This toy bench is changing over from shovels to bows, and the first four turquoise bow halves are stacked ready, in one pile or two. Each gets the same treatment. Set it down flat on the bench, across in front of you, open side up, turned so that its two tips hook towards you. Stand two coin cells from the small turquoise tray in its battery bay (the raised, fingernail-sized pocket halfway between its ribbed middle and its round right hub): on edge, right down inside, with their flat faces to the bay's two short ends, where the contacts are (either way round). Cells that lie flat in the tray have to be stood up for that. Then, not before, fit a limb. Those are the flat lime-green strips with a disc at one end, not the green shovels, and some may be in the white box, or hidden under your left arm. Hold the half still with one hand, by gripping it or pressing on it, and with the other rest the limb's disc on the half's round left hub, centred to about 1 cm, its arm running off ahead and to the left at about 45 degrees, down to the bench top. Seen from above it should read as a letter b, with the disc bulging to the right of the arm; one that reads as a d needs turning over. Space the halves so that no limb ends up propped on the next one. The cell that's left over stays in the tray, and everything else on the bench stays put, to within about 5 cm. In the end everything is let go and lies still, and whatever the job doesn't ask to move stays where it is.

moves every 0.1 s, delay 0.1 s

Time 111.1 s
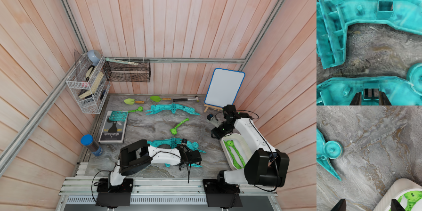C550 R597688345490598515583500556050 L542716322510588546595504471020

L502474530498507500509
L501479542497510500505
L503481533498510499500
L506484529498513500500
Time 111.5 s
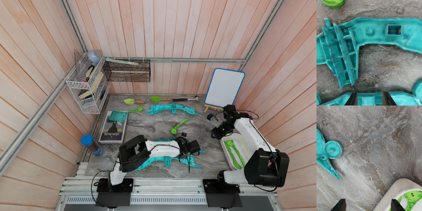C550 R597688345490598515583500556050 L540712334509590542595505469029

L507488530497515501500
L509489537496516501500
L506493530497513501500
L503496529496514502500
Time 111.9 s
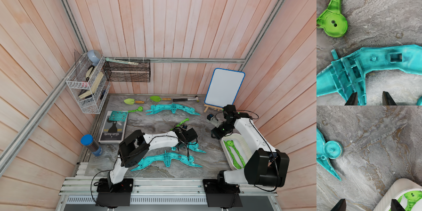C550 R597688345490598515583500556050 L541709346513591538591504459029

L504496528496515502500
L507494536496516502500
L505493529497513501500
L502494530496513501500
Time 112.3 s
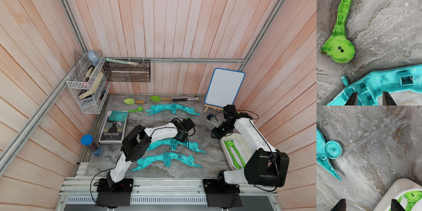C550 R597688345490598515583500556050 L542709357515593534586504450029

L503494529496515502500
L505494534495515502500
L503495526496513502500
L500496521496512502500
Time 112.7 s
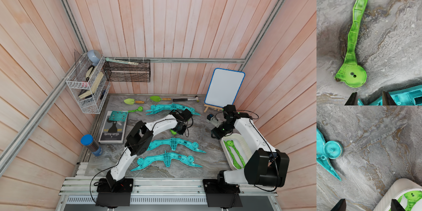C550 R597688345490598515583500556050 L543709369517594529581504441029

L500496514496512502500
L504495514497511501500
L503496512497509501500
L501496510497507501500
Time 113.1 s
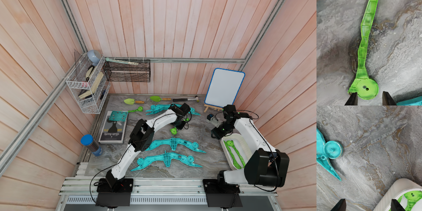C550 R597688345490598515583500556050 L543709375517595525576504435029

L501497507497506501500
L501496505498506501500
L501497505498505500500
L501496505498505500500
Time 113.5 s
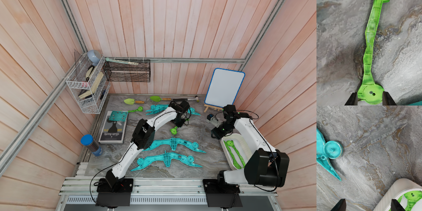C550 R597688345490598515583500556050 L543709378516596523573504432029

L502496507498505500500
L502496504499504500500
L501497500499503500500
L500498496
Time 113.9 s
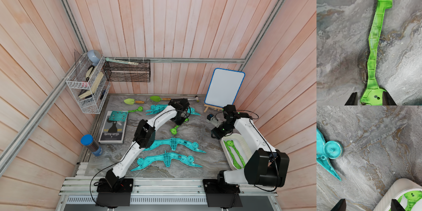C550 R597688345490598515583500556050 L543708380516596522572504430029

L502497497
L503497498
L503497498
L503497499
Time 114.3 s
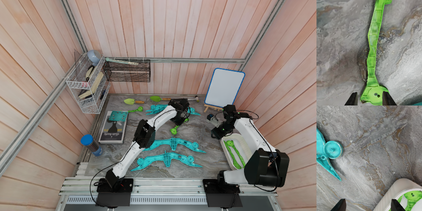C550 R597688345490598515583500556050 L543709379516597520571503429029

L503496500
L503497500
L502497501
L501498501
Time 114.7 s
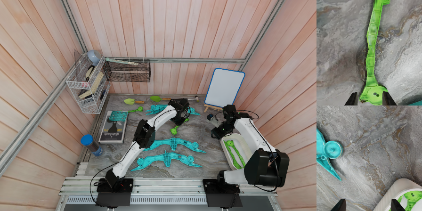C550 R597688345490598515583500556050 L543708379517596520571503429029

hold
hold
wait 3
L506511505501502498500
L510519509502504497500
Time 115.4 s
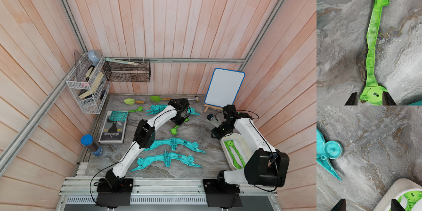C550 R597688345490598515583500556050 L543708380517596521570503429029

L513526512503506497500
L511531511502505498500
L506532507501504499500
L503528505
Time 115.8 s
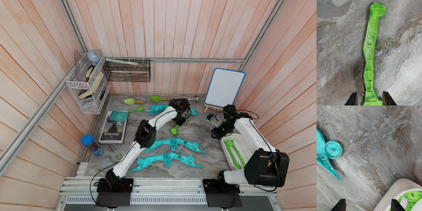C550 R597688345490598515583500556050 L547712382521595523567503426029

L502522504
L502517505
L501518504
L499520502
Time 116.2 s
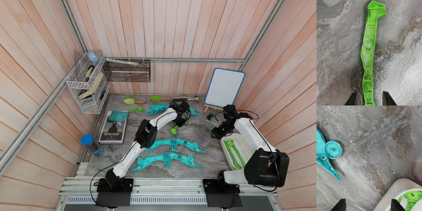C550 R597688345490598515583500556050 L548717383523595523566503425029

L499518502
L498518501
L498519501
L497517500
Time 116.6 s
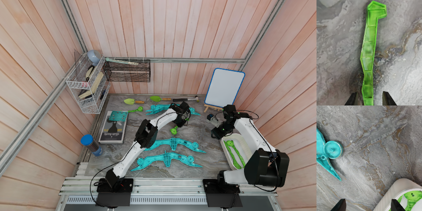C550 R597688345490598515583500556050 L549719383523594524566503425029

L497515500
L497513500
L497512500
L497512500
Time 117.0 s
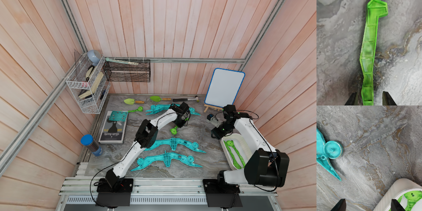C550 R597688345490598515583500556050 L549720383523594524566503425029

L497512500
L497511500
L497508500
L498503500
hold
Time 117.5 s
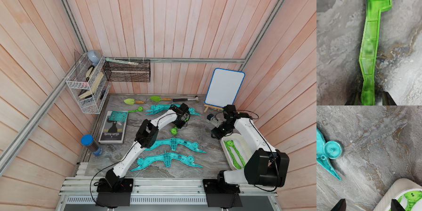C550 R597688345490598515583500556050 L548723383522595522566502425029

L500498500
L500498500
L500498500
L500498500
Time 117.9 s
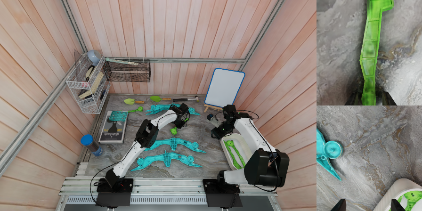C550 R597688345490598515583500556050 L548723383522595522566502425029

L500498500
L500498500
L500498500
L500498500
hold
L500498500500501500471
L500498500500501500471
L500498500500501500485
L500498500500500500485
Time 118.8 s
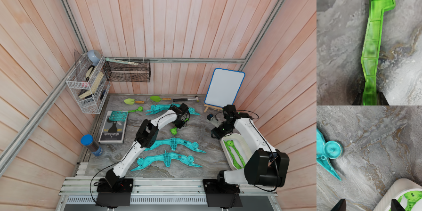C550 R597688345490598515583500556050 L548723383522595522565502424016

L500498500500500500485
hold
hold
L501484501
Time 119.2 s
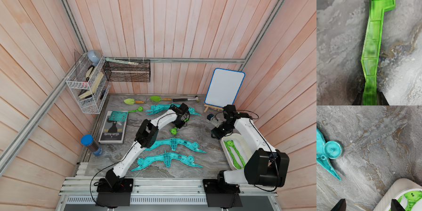C550 R597688345490598515583500556050 L548723383522595522565502424016

L501469501
L501458501
L499471498
L488482486495495503490
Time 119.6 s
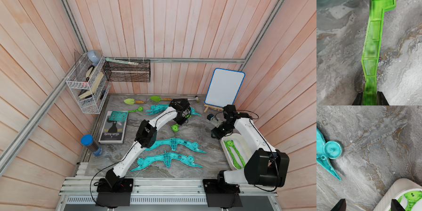C550 R597688345490598515583500556050 L550710385526593526565503424016

L478491476491490505490
L474483471490486505490
L483468481496488501490
L486451484500486497490
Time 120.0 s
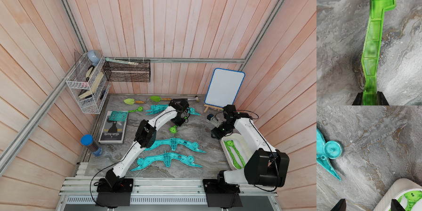C550 R597688345490598515583500556050 L543710379517597518571500430016

L483450481500484497490
L478454475498482499490
L484465482499486500490
L482467481499485500490
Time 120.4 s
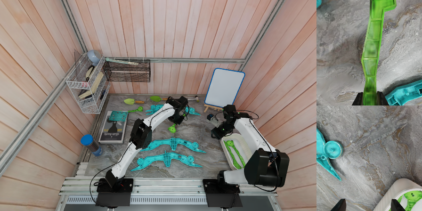C550 R597688345490598515583500556050 L538697374517597518580497440016

L478469477498484501490
L473466471497482502490
L480467479499486501490
L480467478500486501490
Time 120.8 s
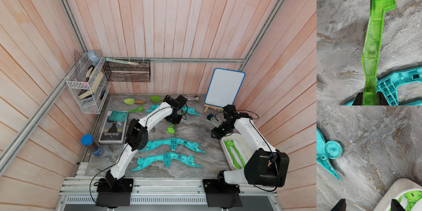C550 R597688345490598515583500556050 L532690369514598517588496452016

L476471474499485502490
L471470468498483503490
L477473475500487502490
L476472475500486501490
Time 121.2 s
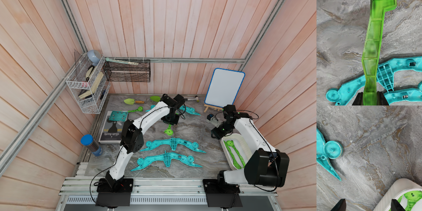C550 R597688345490598515583500556050 L526683362510598516593496464016

L473475473500485502490
L467476468498483503490
L475479475500487502490
L473482474500485502490
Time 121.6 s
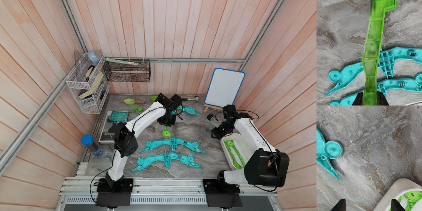C550 R597688345490598515583500556050 L520678356508599515597496474016

L469487472500482503490
L470491474499482503490
L467495474501479503490
L465502474501477503490
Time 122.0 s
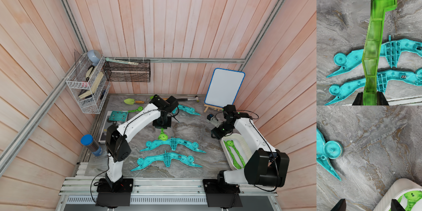C550 R597688345490598515583500556050 L511675349504599513600497491016

L471504480501481503490
R486503493500502500510 L475504484503482502490
R473506487500505500510 L476506486504481502490
R465509483500508500506 L472510483503480502490
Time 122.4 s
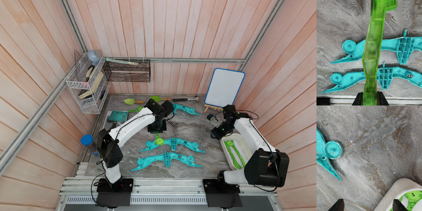C550 R594689344490599514583501556059 L503678342499599511600500508016

R464507482501511500500 L470510482504480502490
R466507485502514500500 L470511482505479502490
R467508486502515499500 L470512482505480502490
R467508486502516499500 L470513482505479502490
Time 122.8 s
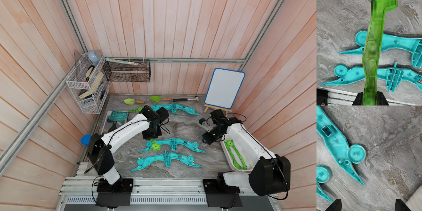C550 R581692337490599513586502552060 L494683335495599511597502526016

R466508487503516499500 L469515481505479502490
R468507488503516500500 L469516481505479503490
R468508488503517500500 L468518481505479503490
R467508488504518500500 L467520481505479503490
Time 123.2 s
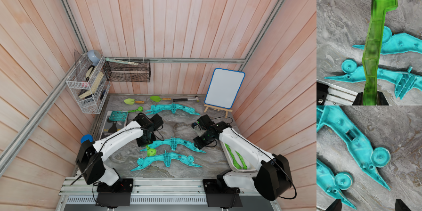C550 R568695332492599513590502544060 L485688329491599510590504543016

R467509488503517500500 L467521481505479503490
R467510488503517499500 L467522481506479503490
R467511489502517499500 L467523481506479503490
R467511490503517499500 L466524481506479504490
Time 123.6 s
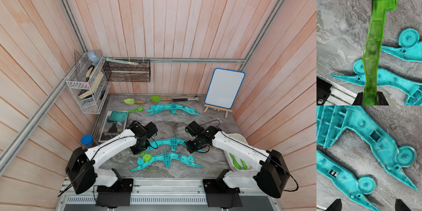C550 R557697326493599514593501537060 L477695322488599510582504556016

R466509491504517500500 L466525481506479504490
R463506493505517501500 L466526480506479504490
R460504494505516501500 L465527480506479504490
R471500500505513502500 L474518487505484504490
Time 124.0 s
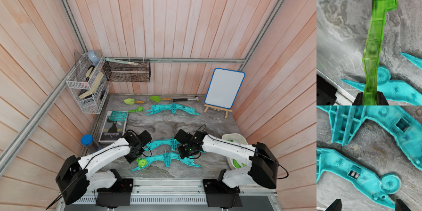C550 R546702320497599513596499527060 L468703315484598510571504570016

R471501499505513502500 L484510495504489503490
R469502496505513501500 L491503501504494503490
R464503493505512500500 L491503500503496503490
R473502495504510500500 L490503499502497504490
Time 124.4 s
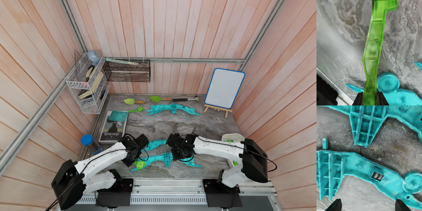C550 R534704316498599514598499517060 L465706314484598510564502577016

R479501499505510501500 L490503498502497504490
R482500500505510501500 L491502498502498503490
R480501499505508500500 L494501499
R482501499504506500500 L497500499
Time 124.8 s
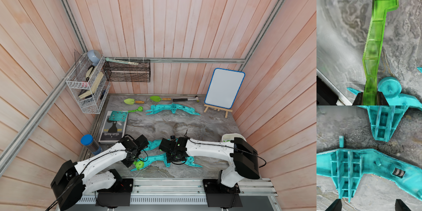C550 R528705314499599515600500510060 L463706314481597512562502579016

R486501501504506500500
R489500502504505500500
R489500502504504500500
R489500502504503500500
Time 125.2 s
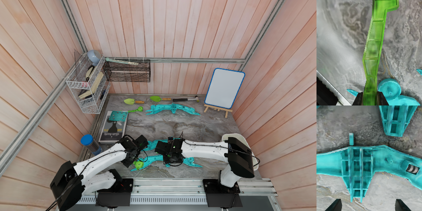C550 R524706313499599515600500506060 L462706314481597513561502579016

R489500502504503499500
R490499502505503499500
R493499503505502499500
R497499504504502499500
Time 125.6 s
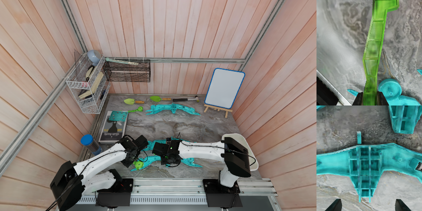C550 R521706312499599515600501504060 L462706314481597513561502579016

R499499505504502499500
R499499505504501499500
R499498505504501499500
R499499505504501499500
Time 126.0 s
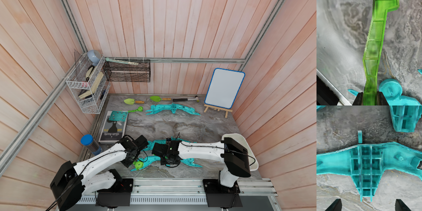C550 R522706312499599516600501503060 L462706314480597512561502579015

R499499505503501499500
R499499503
hold
hold
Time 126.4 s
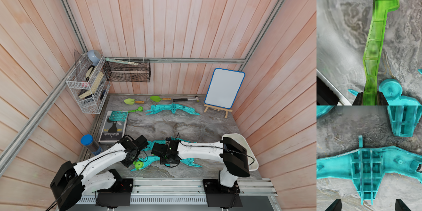C550 R521706313499598518600500502060 L462706314480597512561502579015

hold
hold
hold
hold
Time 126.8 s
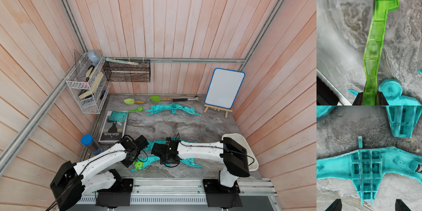C550 R521706313500598519600500502060 L462706314480597512561502579015

hold
R499511497500499500508 L499505506499499500490
R498520496500499500508 L498509511499498499490
R498526495 L499512514
R501527495500499499500 L502511515500499497490
R501523497 L504509516501500497490
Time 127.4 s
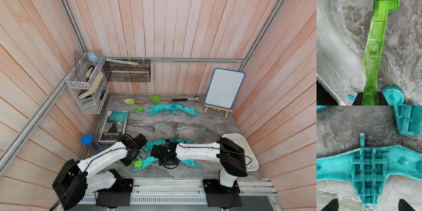C550 R521711312501598518600498504068 L460709316479597509559505581015

R499517499 L504508515501500497490
R500515500 L504508514501501497490
R501514500 L503507513501501497490
R503514500 L503507512501500497490
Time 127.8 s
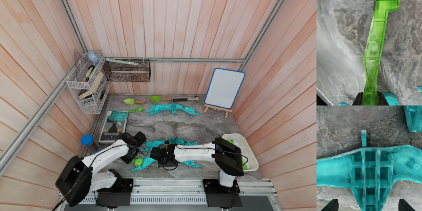C550 R520714312500598518600499504068 L460711318479597509558505581015

R503514500 L503507512501500497490
R504513499 L503507511
R504511499 L503505509
R505508499 L504503507
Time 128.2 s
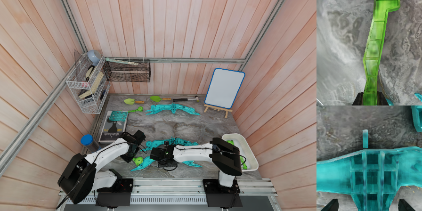C550 R519717312500598519600500504068 L460713321480598508557505582015

R504507499 L504502506
R505506499 L503501505
R505506499 L503501504
R506506499 L502501504
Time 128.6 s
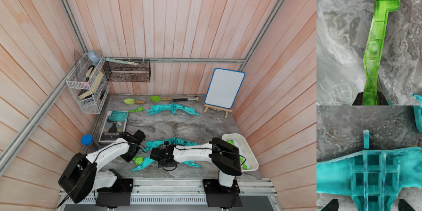C550 R519717312499598519600500504068 L460713321481598509558504582015

R505505499 L502501504
R503503500 L502501503
hold
hold
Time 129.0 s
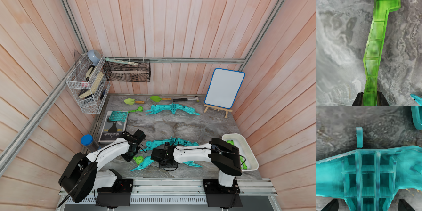C550 R520719311500598519600499504068 L461714322482598509558503582015

hold
hold
hold
R500500500500500500487
R500500500500500500487
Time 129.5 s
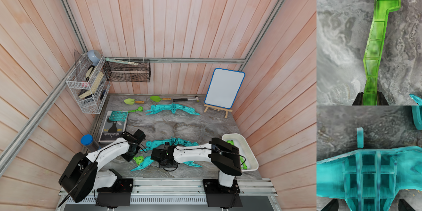C550 R520719311500598519600499504062 L461714322482598509558503582015

R500500500500500500493 L500500500
L500501500
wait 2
R500500500500500500494 L500506499
R500500500500500500494 L499509499
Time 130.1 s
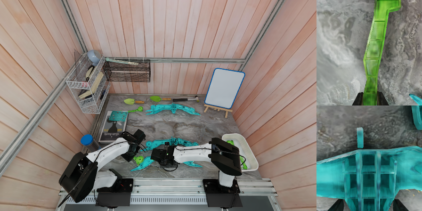C550 R520719311500598519600499504053 L461714322482598509558503582015

L499510499
R500500500500500500494 L500509501
R500500500500500500494 L501508502
L501509501
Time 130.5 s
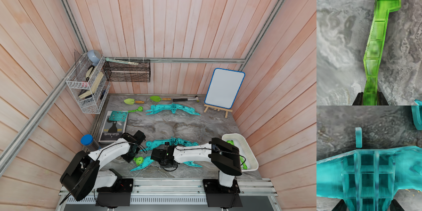C550 R520719312500598519600499504048 L461717322482598509558503582015

L500507501
R500500500500500501491 L500506501
R500500500500500500491 L501505501
R500500500500500500491 L500504500
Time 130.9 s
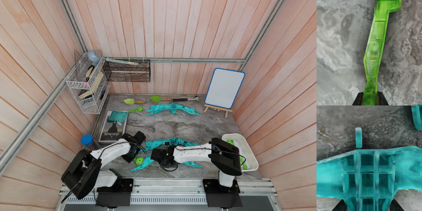C550 R520719312500598519600499504047 L461719322482598509558503582015

L500503500
hold
hold
hold
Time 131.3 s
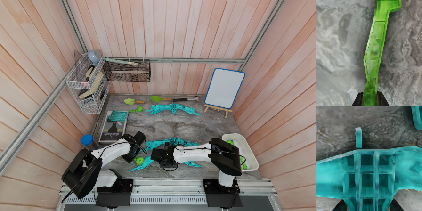C550 R520719312500598519600499504047 L461719322482598509558503582015

hold
L499501499500500500515
L499501499500500500515
L500500500500500500513
hold
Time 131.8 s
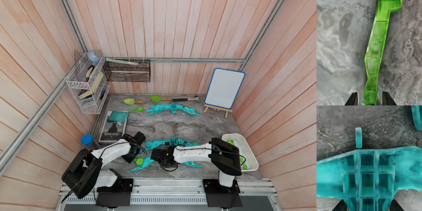C550 R520719312500598519600499504047 L461720322482598509558503582029

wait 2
L500498501
L500497501
L500489501
L500481501
R500500500500500500518 L500467501
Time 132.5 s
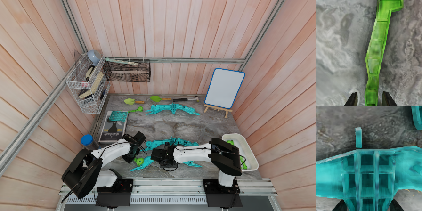C550 R520719312500598519600499504047 L461719322482598509558504582029

R500500500500500500518 L500456501
R500500500500500500513 L499454498
L494468502498508502492
L489483507497516503492
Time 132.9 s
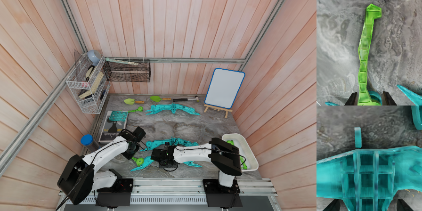C550 R520719311500598519600499504064 L462706325484598512559499581026

L487493514497523503495
L489494521498527502500
R500491500 L493494527499530501500
R500482500 L496494531501532500500
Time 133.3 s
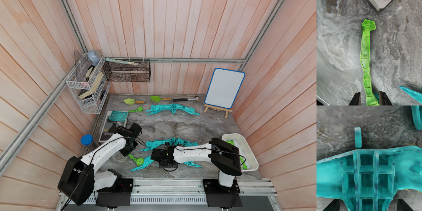C550 R520719311500598519600499504064 L458705329483598511574505567022

R500467500 L498494530502530499500
R497452501 L499494528502528499500
R495444501500500503500 L500494526502525499500
R512455503500499502466 L499494526503524499500
